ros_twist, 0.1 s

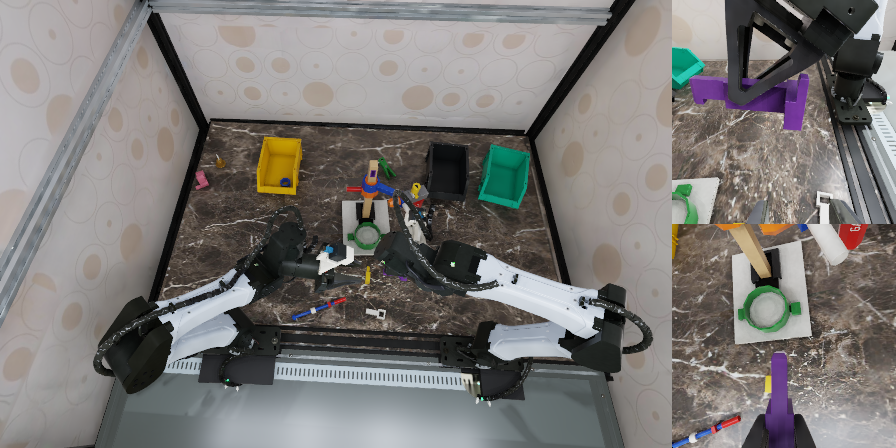R 181 -76 204, 57 16 -81, -1 -98 -20, 14. L 137 21 186, 2 -96 -30, -100 -2 0, 36. Camera -156 48 978, 46 3 -89, 5 -100 0

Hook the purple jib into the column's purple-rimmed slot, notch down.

right_twist: {linear: {x: -0.008, y: 0.024, z: -0.005}, angular: {x: -0.05, y: 0.00, z: 0.04}}
right_gripper: {position: 0.000}
left_twist: {linear: {x: 0.010, y: 0.000, z: 0.013}, angular: {x: -0.03, y: -0.04, z: -0.05}}
left_gripper: {position: 0.036}
